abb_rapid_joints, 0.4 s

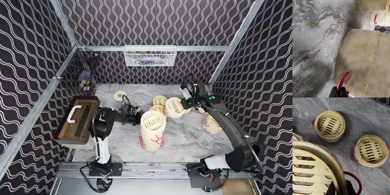R joints 17 82 82 -52 -4 -7, 356 -187 243, 55 25 -80, 42 -91 0, 15. L joints -10 114 50 7 56 -40, 332 64 27, 8 -88 -47, 7 -47 88, 6. Camera -115 57 895, 62 0 -79, 0 -100 0
T_ROB_R: MoveAbsJ [17.0,81.7,81.5,-52.3,-4.4,-7.0], vmax, fine, tool0;
T_ROB_R: g_MoveTo 15.1;
T_ROB_L: MoveAbsJ [-10.0,113.7,50.4,7.5,55.5,-39.8], vmax, fine, tool0;
T_ROB_L: g_MoveTo 6.4;

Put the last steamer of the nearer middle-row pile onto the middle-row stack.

T_ROB_R: MoveAbsJ [28.3,88.6,94.0,-58.2,2.0,2.8], vmax, fine, tool0;
T_ROB_R: g_MoveTo 0.0;
T_ROB_L: g_MoveTo 4.8;
